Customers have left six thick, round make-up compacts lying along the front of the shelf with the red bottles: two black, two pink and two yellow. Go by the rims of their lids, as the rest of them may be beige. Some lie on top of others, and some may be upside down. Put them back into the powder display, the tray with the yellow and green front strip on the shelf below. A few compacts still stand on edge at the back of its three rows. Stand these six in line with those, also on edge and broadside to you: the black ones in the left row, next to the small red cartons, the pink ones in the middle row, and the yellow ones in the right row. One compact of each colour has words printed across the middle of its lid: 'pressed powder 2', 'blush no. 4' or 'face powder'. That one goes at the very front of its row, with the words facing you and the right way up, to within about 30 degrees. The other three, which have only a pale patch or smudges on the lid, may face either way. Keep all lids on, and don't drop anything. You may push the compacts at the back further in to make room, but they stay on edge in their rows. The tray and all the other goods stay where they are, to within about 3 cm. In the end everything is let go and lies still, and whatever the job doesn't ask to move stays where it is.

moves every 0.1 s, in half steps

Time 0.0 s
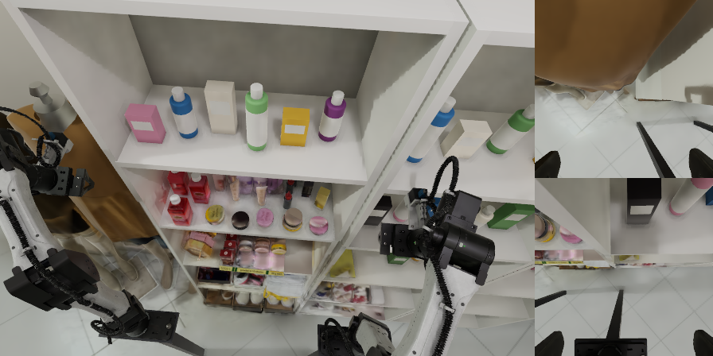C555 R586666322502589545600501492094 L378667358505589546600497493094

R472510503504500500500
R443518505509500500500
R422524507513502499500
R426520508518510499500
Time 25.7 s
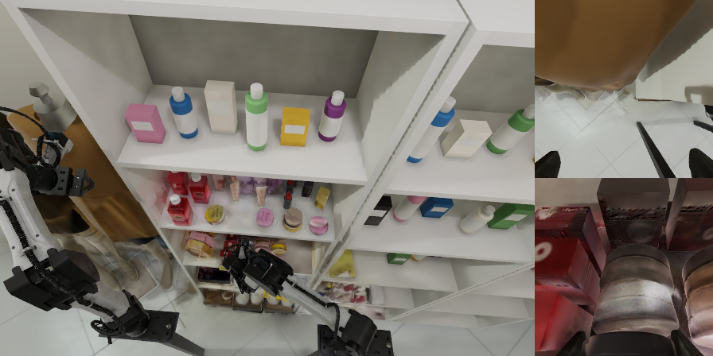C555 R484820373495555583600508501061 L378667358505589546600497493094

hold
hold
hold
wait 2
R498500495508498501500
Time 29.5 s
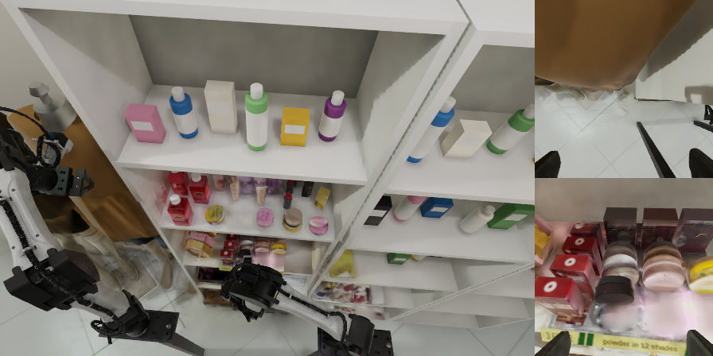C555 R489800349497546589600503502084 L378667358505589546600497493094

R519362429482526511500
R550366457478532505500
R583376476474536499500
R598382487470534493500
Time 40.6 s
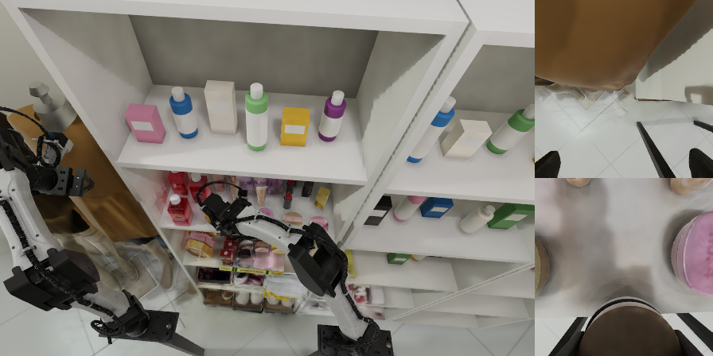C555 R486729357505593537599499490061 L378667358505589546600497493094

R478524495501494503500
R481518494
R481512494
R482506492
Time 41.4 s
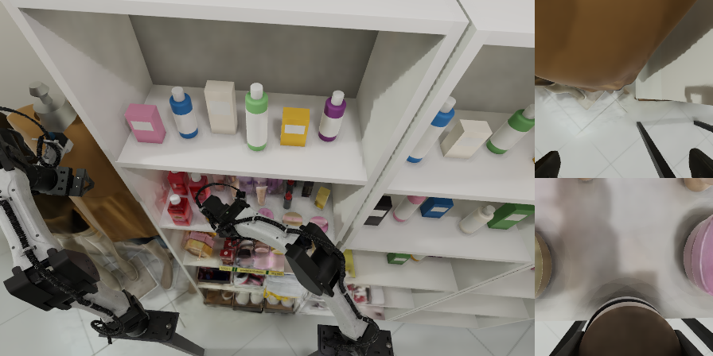C555 R484731357503593537600500492061 L378667358505589546600497493094

R490506493
R497504497
hold
hold
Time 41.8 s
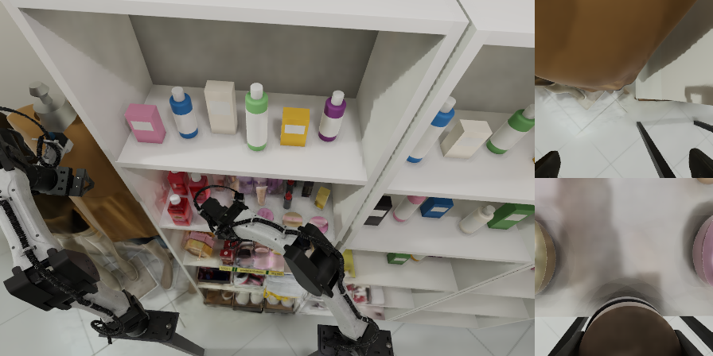C555 R483732356503593537600500493061 L378667358505589546600497493094

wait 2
R504506502494502499500
R504514500487502501500
R504520495479502502500
R501518492477502503500
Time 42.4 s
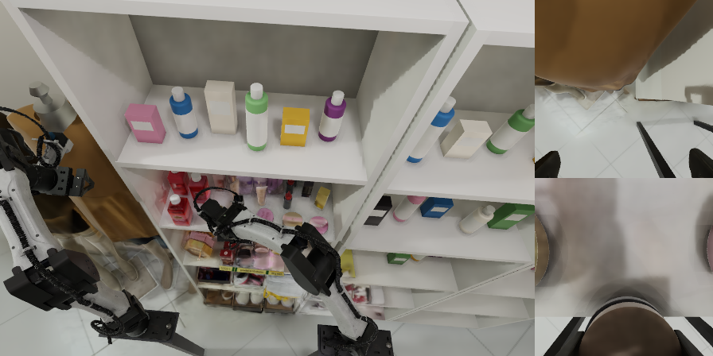C555 R483735355502594534600500493061 L378667358505589546600497493094

R505514494475502502500
R508522488473502501500
R509532484476502500500
R511538485477500498500
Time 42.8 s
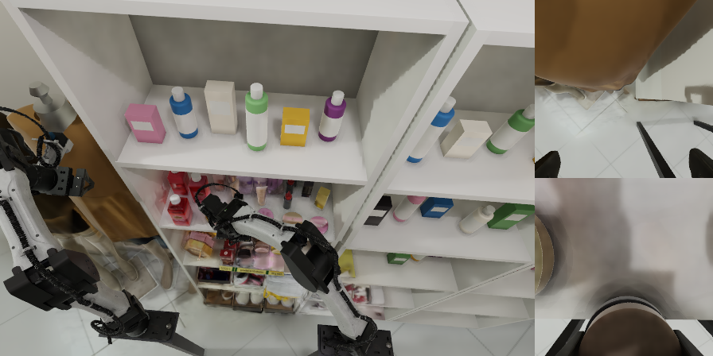C555 R481735355499596528600503492061 L378667358505589546600497493094

R512546483480500495500
R514552484483500494500
R515552487485502495500
R514558489486502496500
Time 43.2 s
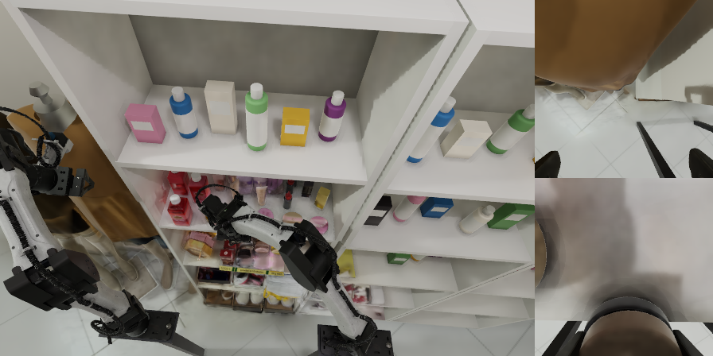C555 R481737355499597525600503493061 L378667358505589546600497493094

R517564488485502493500
R517570488485502493500
R517576488485502493500
R516582490485502493500
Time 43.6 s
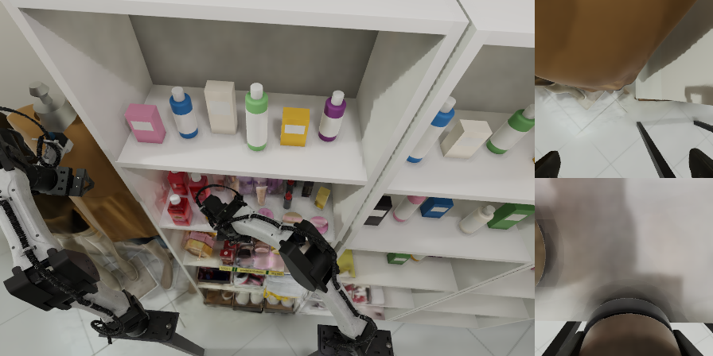C555 R481738355499597525600503493061 L378667358505589546600497493094

R515586487485500493500
R514588484487500494500
R510570478491500496500
R503552473497500497500
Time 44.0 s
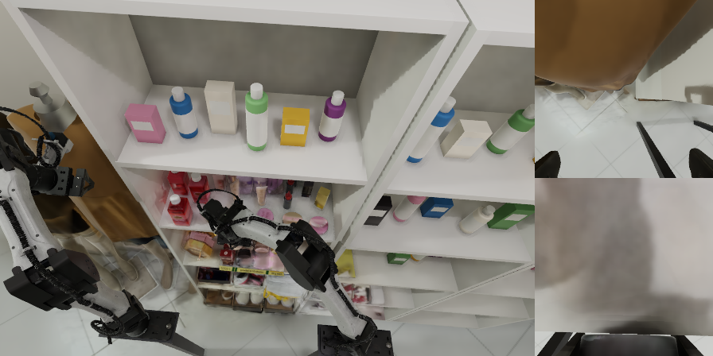C555 R481742353498597523600503494061 L378667358505589546600497493094

R504530471508502497500
R498498479522504499500
R492466483539504502500
R485428493553506504500
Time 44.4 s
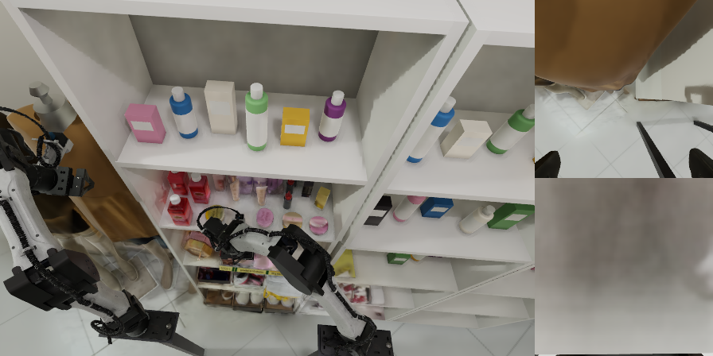C555 R485753344506597525600495498061 L378667358505589546600497493094

R483392514564508509500
R480370530569510513500
R489372539569512512500
R498378539569512507500
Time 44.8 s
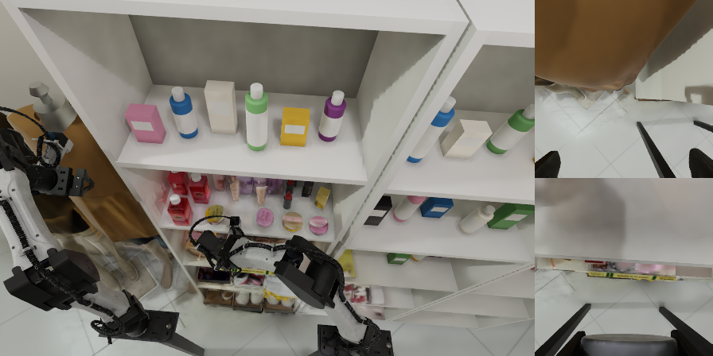C555 R482742344504587550600496499061 L378667358505589546600497493094

R503386543568512505500
R504388546568512505500
R504390554569510507500
R505392562571508508500
